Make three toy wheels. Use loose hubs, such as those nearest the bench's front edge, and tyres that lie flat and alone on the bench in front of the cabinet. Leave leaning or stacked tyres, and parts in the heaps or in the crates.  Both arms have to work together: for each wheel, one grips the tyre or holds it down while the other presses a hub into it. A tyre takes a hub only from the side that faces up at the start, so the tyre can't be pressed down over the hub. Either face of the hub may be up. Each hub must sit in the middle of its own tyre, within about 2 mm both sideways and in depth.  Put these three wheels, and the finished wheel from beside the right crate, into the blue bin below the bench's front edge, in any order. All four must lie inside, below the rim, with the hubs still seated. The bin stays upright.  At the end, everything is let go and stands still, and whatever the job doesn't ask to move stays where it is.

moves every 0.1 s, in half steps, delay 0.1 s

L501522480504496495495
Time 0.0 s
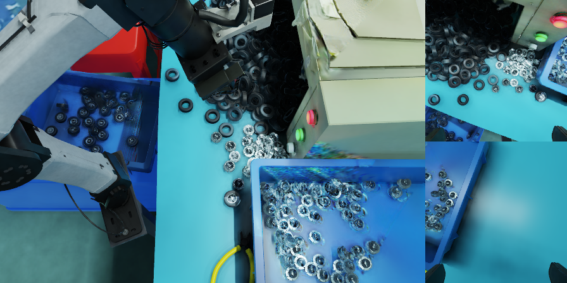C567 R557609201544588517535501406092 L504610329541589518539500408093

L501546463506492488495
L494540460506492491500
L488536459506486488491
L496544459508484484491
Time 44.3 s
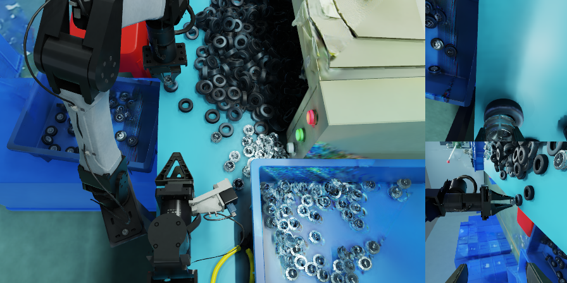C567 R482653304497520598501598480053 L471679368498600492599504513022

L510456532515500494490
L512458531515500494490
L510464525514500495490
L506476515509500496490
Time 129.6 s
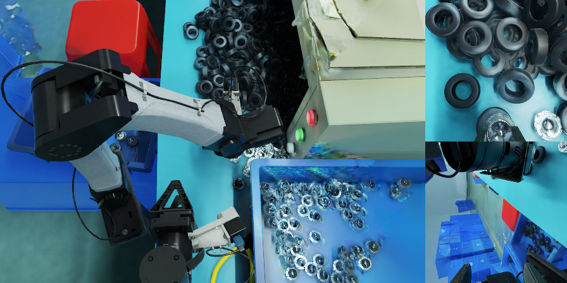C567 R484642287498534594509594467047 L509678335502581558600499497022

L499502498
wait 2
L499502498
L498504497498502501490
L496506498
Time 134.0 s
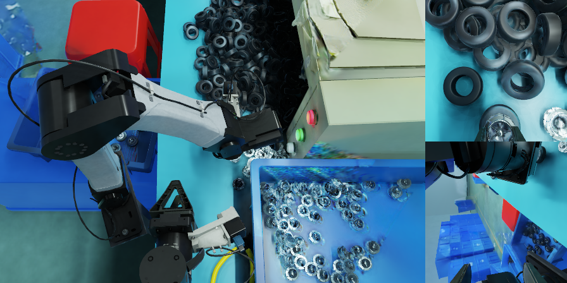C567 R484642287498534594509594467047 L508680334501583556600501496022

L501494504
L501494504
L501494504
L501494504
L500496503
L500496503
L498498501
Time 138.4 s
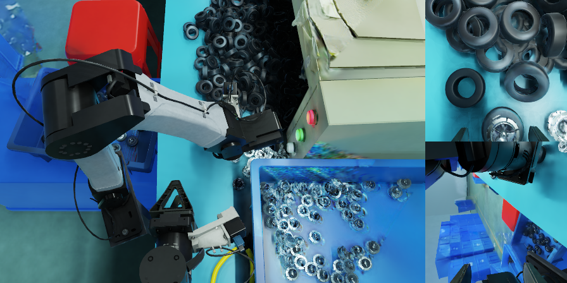C567 R484642287498534594509594467047 L508681335499582557600503497053

L503498500
L503500500487500499500
L504502499476500500500
L508504501466500497500
L518502502463500492500
L522502499460502492500
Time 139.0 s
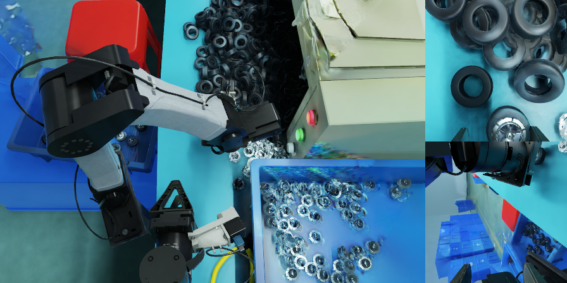C567 R484642287498534594509594467047 L506683335496590543600505498053

L522504497460504492500
L525502497460504492500
L525502497460504492500
L526500499459502490500
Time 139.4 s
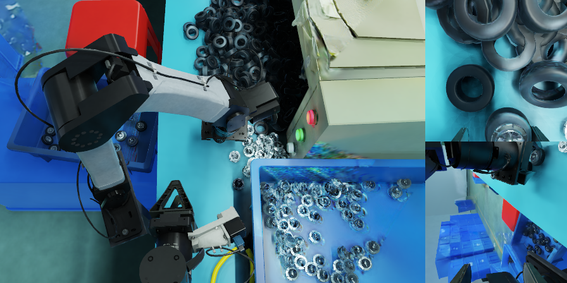C567 R484642287498534594509594467047 L505684335495597524600505498053

L526500499459502490500
L528500498459502490500
L528500498460502489500
L526498499472502488500
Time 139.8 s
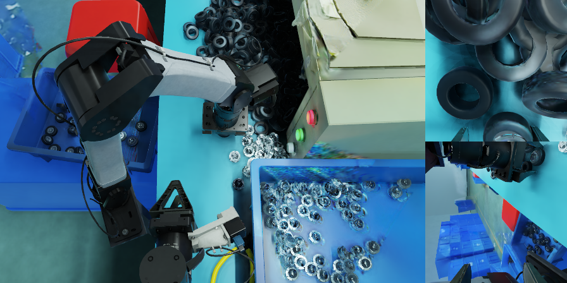C567 R484642287498534594509594467047 L506685335495600505600505498053

L523498498482502488500
L520496498490502490500
L519496499493502493500
L517496503495500493500
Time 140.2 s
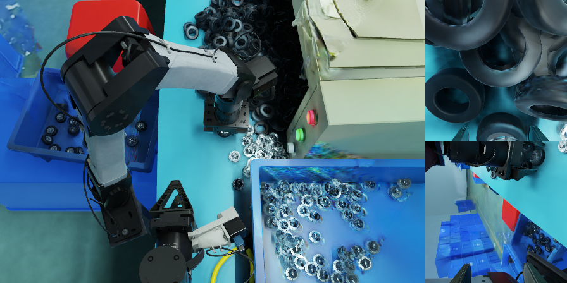C567 R484642287498534594509594467047 L507685334497600500600503496053

L515496504495500493500
L512494504497498495500
L509494506
L505496504
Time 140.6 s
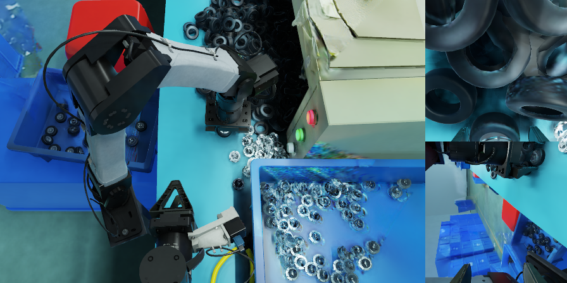C567 R484642287498534594509594467047 L509685334499600498600501496053

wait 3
L497500502503500500500
L493500505505500504500
L493500505
L493500505
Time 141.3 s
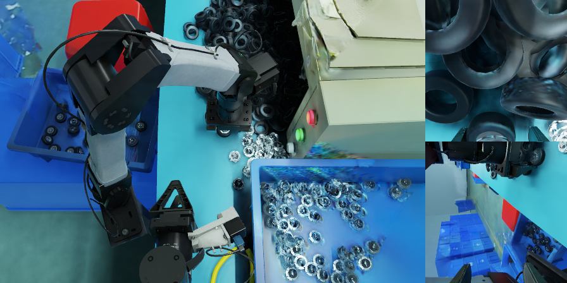C567 R484642287498534594509594467047 L509684334499600498600501497053

L493500505504500502475
L495500503502500503475
L495500503502500503488
L495500503504500502491
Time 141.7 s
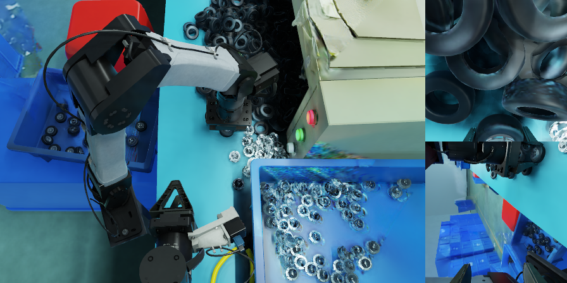C567 R484642287498534594509594467047 L508684335499600499600501497037

L497500502503500500491
L498500501501500502491
R499504513503500500500 L497488500
R497510524506500501500 L500476500
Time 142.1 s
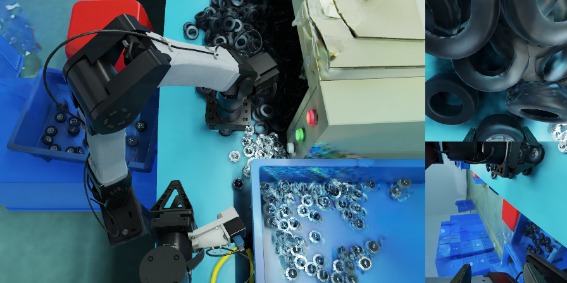C567 R484641287498532595509594468047 L507684335497600499600503497037

R497520537506500501500 L501458504
R497524544507500503500 L503444510503500493490
R497522551508500504500 L495436518506500491490
R495516555509500506500 L492432523506500488490
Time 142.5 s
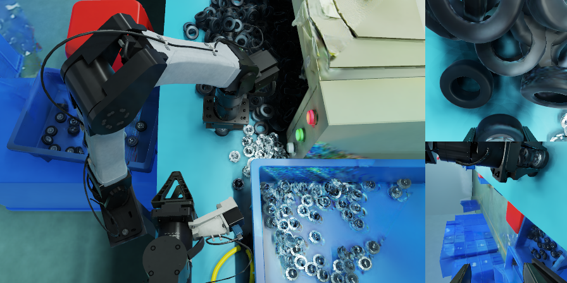C567 R484648295497529596509596472047 L504679335494600497600506498037

R495508562512500506500 L481434525505500489490
R496502567515500507500 L474440528503500490490
R495504569515500507500 L465446530503500490490
R495508569515500507500 L463450531505502489490
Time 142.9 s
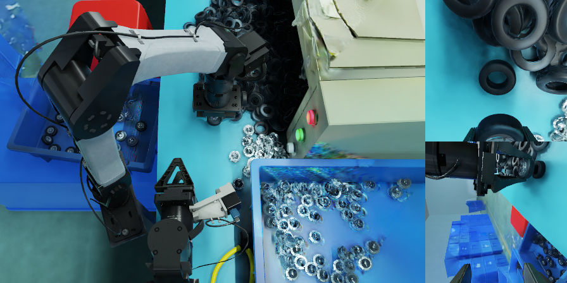C567 R483651304497522598507597478047 L498671339495600497600505501037

R496508571515502507500 L460452530503502490490
R496510571515502507500 L459456529503502490490
R496512574516500508500 L459458529503504490490
R495512572516500508500 L461458528503504490490
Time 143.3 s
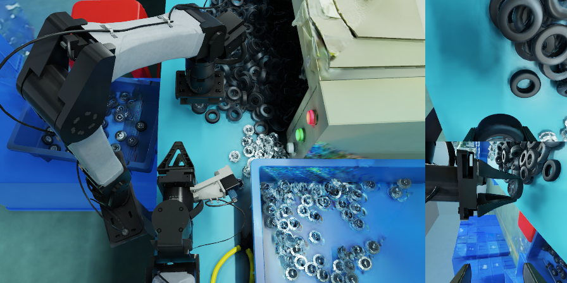C567 R483654314497515599506599485047 L490667344496600497600504503037

R495506552510500507500 L477464519503506490490
R496504547509500506500 L485468518505506489490
R496496547512500506500 L489470515504504492490
R497500548512500506500 L486468515504502492490
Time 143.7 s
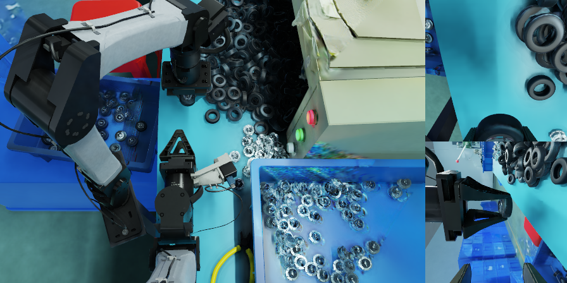C567 R482657322497509600503600491047 L484664347496600496600504503037

R496504540509500506500 L490470514506502491490
R497500534508500504500 L494472512506502491490
R496496530508500504500 L497474510504504492490
R498494528508500504500 L499476508504502492490
